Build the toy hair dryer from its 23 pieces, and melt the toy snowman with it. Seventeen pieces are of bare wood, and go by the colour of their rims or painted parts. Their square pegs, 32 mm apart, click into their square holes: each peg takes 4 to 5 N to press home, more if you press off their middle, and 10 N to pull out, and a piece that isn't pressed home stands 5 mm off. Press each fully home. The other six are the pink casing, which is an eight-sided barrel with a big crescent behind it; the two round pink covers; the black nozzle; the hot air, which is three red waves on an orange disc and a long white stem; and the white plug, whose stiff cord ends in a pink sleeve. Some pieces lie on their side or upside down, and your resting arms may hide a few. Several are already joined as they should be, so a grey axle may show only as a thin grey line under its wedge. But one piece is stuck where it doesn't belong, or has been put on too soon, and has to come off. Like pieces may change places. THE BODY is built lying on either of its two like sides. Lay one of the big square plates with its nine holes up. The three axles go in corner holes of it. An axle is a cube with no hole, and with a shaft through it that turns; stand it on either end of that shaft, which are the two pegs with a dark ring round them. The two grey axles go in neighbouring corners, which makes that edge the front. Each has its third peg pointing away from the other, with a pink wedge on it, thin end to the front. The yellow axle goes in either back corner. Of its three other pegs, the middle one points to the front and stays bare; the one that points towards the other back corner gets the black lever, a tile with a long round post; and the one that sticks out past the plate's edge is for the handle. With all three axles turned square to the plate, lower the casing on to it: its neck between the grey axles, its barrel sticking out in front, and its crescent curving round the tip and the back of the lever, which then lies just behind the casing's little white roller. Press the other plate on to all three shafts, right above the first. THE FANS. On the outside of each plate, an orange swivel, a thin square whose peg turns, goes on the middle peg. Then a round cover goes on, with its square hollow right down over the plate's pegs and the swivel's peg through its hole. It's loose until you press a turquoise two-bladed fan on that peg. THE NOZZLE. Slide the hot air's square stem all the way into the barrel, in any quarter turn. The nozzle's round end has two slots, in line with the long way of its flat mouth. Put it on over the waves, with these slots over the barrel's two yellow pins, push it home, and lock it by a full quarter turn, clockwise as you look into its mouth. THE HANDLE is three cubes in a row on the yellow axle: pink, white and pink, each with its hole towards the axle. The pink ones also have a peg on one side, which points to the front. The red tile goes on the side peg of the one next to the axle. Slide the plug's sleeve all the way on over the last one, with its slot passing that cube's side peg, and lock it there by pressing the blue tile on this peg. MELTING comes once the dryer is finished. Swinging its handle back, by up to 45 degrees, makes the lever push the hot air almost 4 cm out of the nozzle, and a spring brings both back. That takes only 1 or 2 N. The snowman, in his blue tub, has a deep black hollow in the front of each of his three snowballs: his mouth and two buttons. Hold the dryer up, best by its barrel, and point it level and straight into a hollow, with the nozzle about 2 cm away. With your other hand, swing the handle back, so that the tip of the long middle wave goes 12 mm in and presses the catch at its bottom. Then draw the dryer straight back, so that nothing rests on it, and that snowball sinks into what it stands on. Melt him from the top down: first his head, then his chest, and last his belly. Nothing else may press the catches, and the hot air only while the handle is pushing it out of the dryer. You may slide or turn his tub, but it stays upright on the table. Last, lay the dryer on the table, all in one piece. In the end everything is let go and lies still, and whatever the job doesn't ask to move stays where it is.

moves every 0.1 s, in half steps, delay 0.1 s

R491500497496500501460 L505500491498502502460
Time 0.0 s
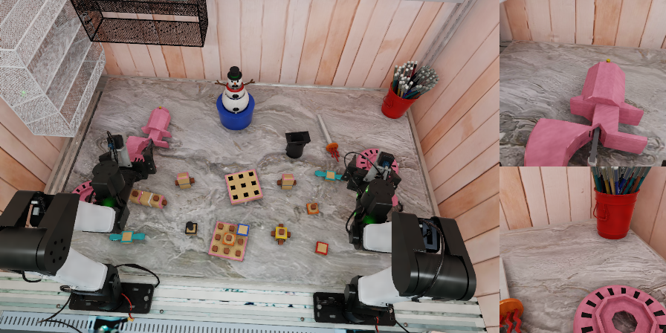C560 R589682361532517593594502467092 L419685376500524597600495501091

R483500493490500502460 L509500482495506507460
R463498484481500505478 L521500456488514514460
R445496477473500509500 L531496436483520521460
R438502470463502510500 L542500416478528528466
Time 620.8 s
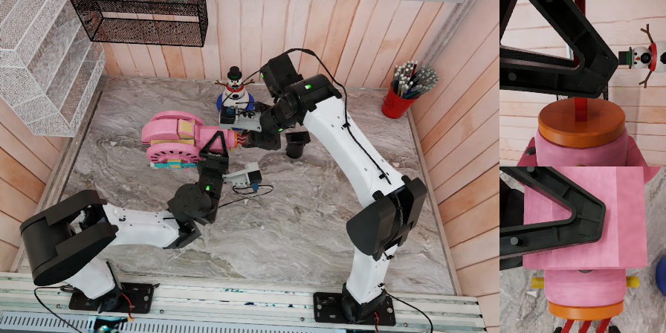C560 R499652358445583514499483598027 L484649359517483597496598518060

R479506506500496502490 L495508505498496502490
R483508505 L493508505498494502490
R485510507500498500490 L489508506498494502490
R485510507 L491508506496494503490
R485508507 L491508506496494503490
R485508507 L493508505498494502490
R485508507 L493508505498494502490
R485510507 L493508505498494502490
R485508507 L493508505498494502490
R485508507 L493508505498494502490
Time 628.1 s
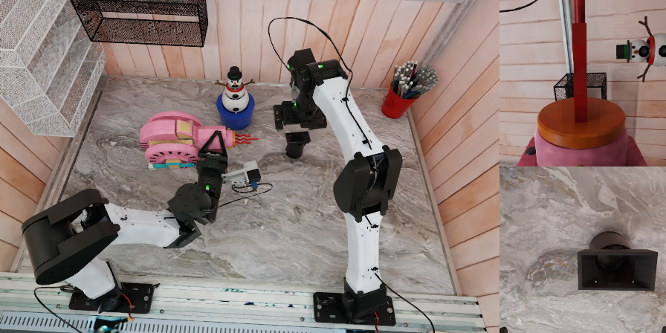C560 R534674383492598519599506509090 L483650360514484598495598517060

R549490502504496485500
R549490500502496486500
R549490500502496486500
R548490498502496486500
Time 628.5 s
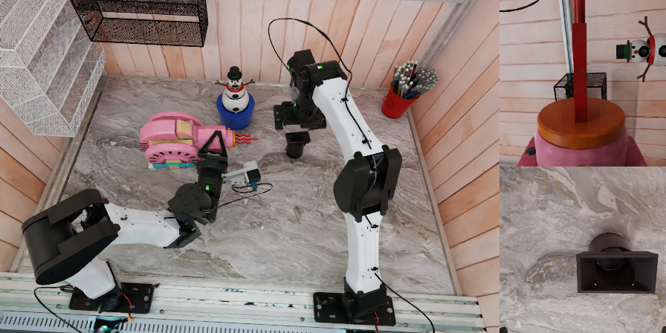C560 R534674384492598520599506508090 L483650360514484598495598517060

R548488498502494486500
R548490498502494486500
R548488498502494486500
R548488498502494486500
R548488498502494486500
R548488498502494486500
R550488497502494486500
R544488496500494488500
R529488493500494490500
R517488491501492494500
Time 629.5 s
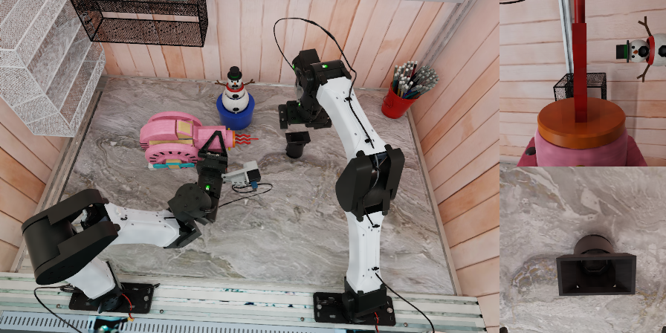C560 R539675385496598520600503507090 L483650360514484598495598517060

R513488492501492494500
R511488492501492494500
R511484494501492496500
R511484494501492496500
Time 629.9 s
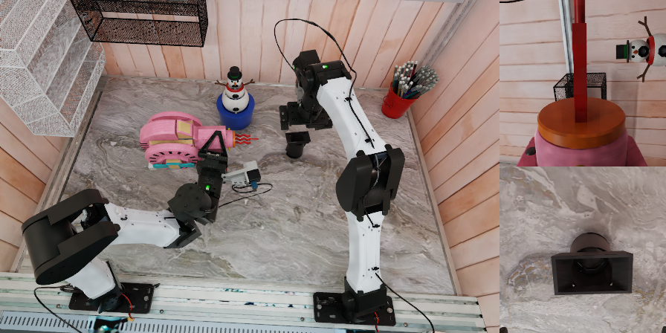C560 R539675384497598520600502506090 L483650360514484598495598517060

R509484494501492496500
R509484494501492496500
R509484494501492496500
R509484494501492496500
R509484494503492495500
R510484496504494497500
R508484497504496497500
R508484497
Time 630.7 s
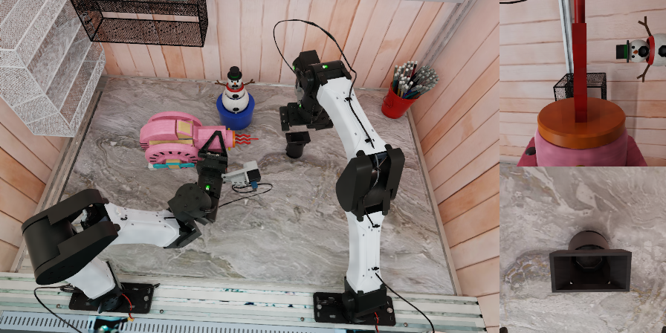C560 R539675384497598519600501509090 L483650360514484598495598517060

R508484497
R507504503
R507526507
R506544513
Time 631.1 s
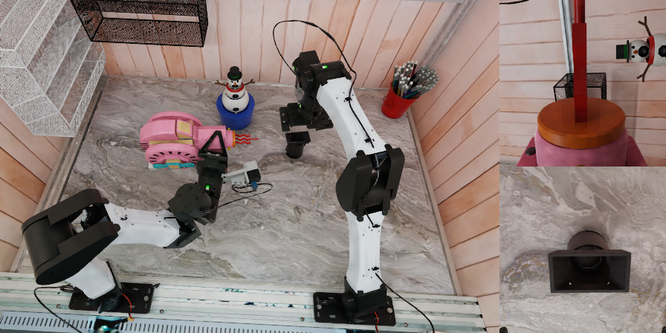C560 R540677384498598518600500509090 L483650360514484598495598517060

R505548519508498501500
R503540528511498502500
R501536530513498502500
R500532533513498502500
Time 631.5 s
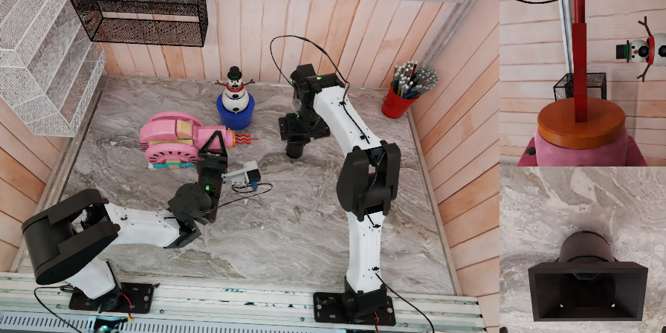C560 R540687385498599517599500510090 L483650360514484598495598517060

R499542529511498502500
R501530520506500501500
R503520516
R502510514
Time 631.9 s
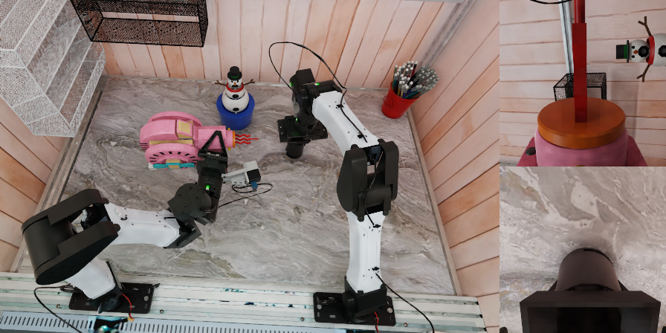C560 R540691386498598520599500511090 L483650360514484598495598517060

R504510510
R503512508
R503512506
R503512506
R505512505
R505512505
R505512505
R505512505
R505512505
R505512505
R503512504
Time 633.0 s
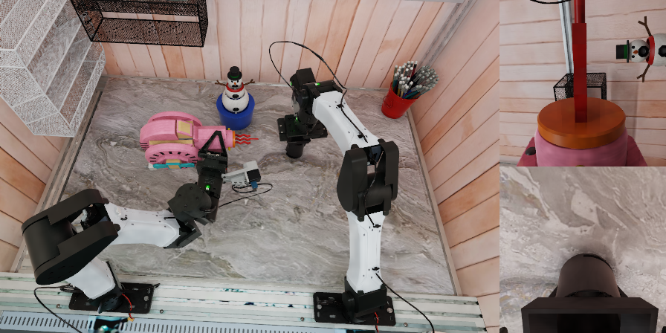C560 R540691388497598521599500510090 L483650360514484598495598517060

R500512502
R500510500
R500506500
R500506498
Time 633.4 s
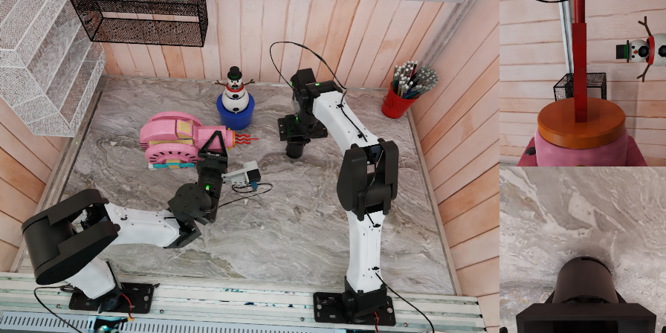C560 R540692388498598521599500510090 L483650360514484598495598517060

R500506498
R500506498
R500506498
R500506498
R500506498
R500506498
R500506498
R500504498
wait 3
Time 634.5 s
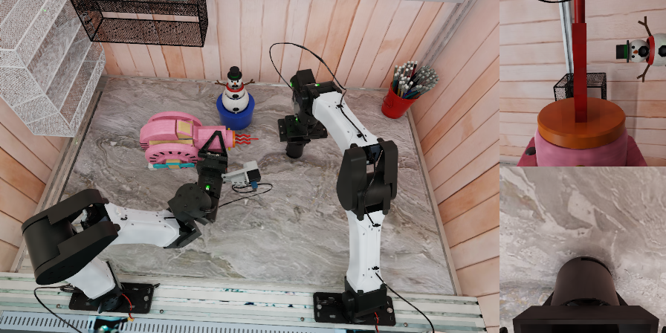C560 R540692388498598521599500510090 L483650360514484598495598517060

R500500500500500500470
R500500500500500500470
R500500500500500500484
R500500500500500500488
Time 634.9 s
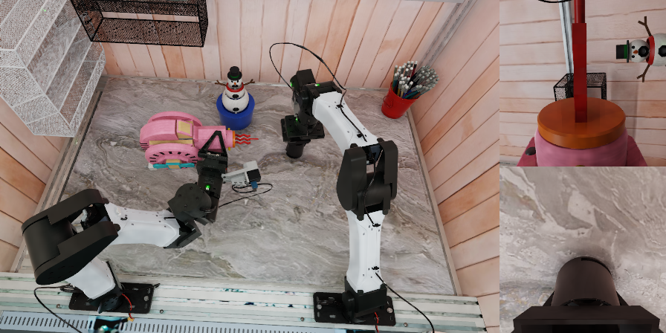C560 R540692388498598521599500510073 L483650360514484598495598517060

R500500500500500500488
R500500500500500500488
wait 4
R500488498 L492498499496500499490
R500478498 L483494497491500497490
R498448498502500502490 L463484488483498495490
R498420498505500503490 L444470479478498488490
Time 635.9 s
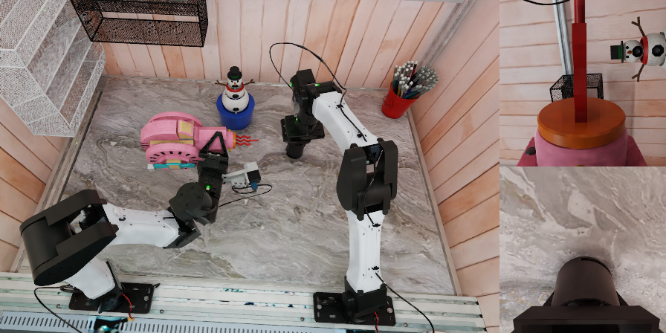C560 R540692388498598520599500510073 L483651360515487598493599514060

R487406494515504518490 L427470476471496485490
R479406483524506530490 L419488477463492488490
R466410467535508549490 L418512482457492495490
R455394473552510566490 L422522485453490498490
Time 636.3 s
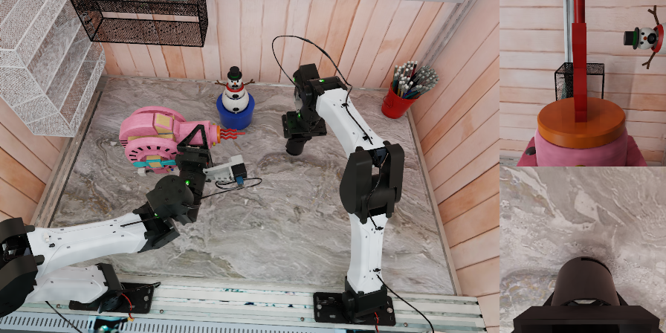C560 R540686383491597523599507509073 L472641355514497599503600503060

R441382490564508576490 L422514483453492498490
R432376506571504583490 L424504481454492494490
R425376515572496585490 L421502477456492493490
R425376511568490586490 L421504475456490493490
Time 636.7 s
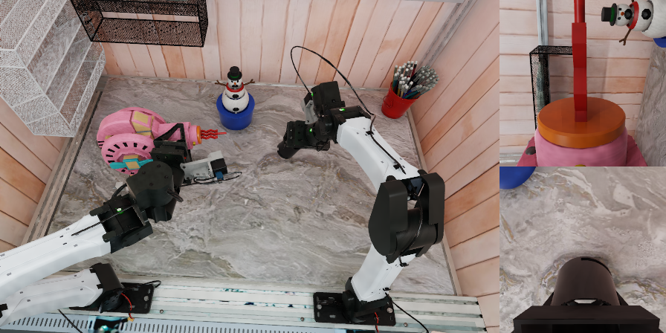C560 R534678375464582545593536509073 L462637353513516598507598483060

R426370507567482582490 L433510479463490496490
R429362500569476581490 L446514481471492497490
R430354492568468577490 L463516486482492499490
R433350485568464574490 L472512493489492498490
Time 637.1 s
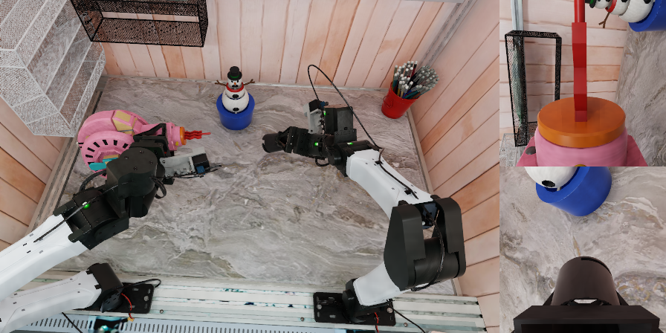C560 R527674373440557556577560521073 L455638351512530595508595469060

R433346479568458567490 L477498498495490497490
R436346470570452563490 L478486502501488494490
R441348462568448555490 L478480502505488493490
R443360455567444549490 L478480504505488493490
